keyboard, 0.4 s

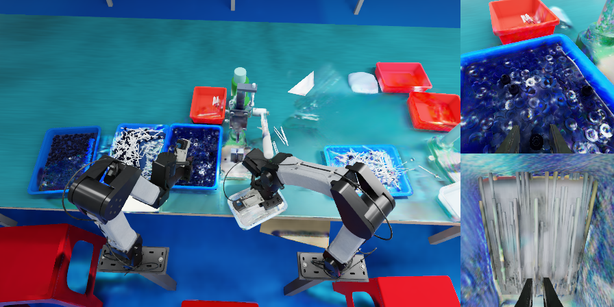R 117 902 354, -9 99 -4, -45 0 89, 12. L -143 888 523, 33 47 82, 93 0 -37, 30. Camera 904, 1 85 52, 100 -1 0

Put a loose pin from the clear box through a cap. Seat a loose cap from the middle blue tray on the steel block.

R> f2 x1 L> f4 x1
